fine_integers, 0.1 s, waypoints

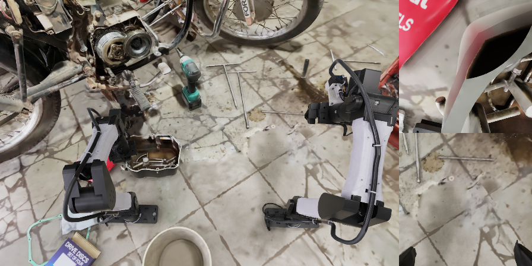R 274 -353 318, 49 0 -87, -1 -100 -1, 92. L 190 343 89, -10 2 -99, 32 -95 -5, 5. Camera -160 38 960, 49 2 -87, 3 -100 0
27419,-35289,31819,-30375,137,-7882,9180,18965,34336,8946,-30572,-5106,1468,467

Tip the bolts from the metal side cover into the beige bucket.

27422,-35287,31824,-30374,137,-7886,9180,20703,34150,11001,-31079,-5100,234,0
